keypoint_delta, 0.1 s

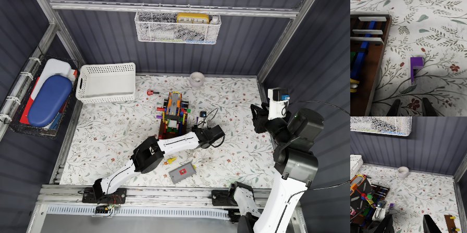R 296 548 343, -18 36 91, 98 0 19, 37. L 143 935 454, -3 65 76, 100 7 -2, 26. Camera 981, 1 88 48, 100 -2 0

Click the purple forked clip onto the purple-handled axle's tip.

R500500500504500501496500499 L500500500495499500504500500
